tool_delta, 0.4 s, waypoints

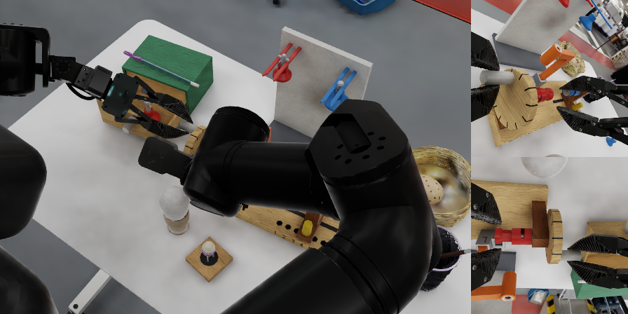R -12 842 592, 5 74 67, 37 -64 68, 33. L -99 852 693, 87 46 -16, -40 50 -77, 19. Camera 967, 0 81 59, 100 0 0

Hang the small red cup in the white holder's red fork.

R501500501500500500501 L506503498500501500481
